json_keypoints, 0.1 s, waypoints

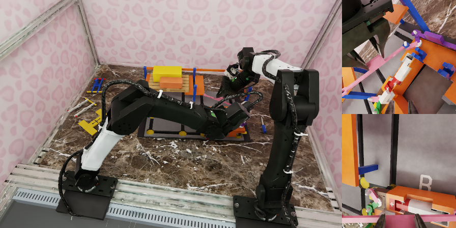R 423 -152 123, 17 46 -87, 15 -89 -44, 31. L 314 -158 128, 85 -18 -50, -49 -64 -59, 16. Camera -278 -32 746, 67 10 -74, 15 -99 0
{"right": {"points": [403.1, -206.9, 227.1, 419.3, -128.9, 133.8, 426.7, -174.1, 111.2]}, "left": {"points": [212.9, -136.5, 187.9, 305.6, -169.4, 117.0, 323.1, -146.5, 138.3]}}

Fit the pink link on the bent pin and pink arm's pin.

{"right": {"points": [401.8, -188.4, 222.7, 421.4, -136.8, 115.7, 424.4, -155.4, 109.1]}, "left": {"points": [212.7, -136.4, 187.6, 305.6, -169.2, 116.9, 323.0, -146.5, 138.0]}}
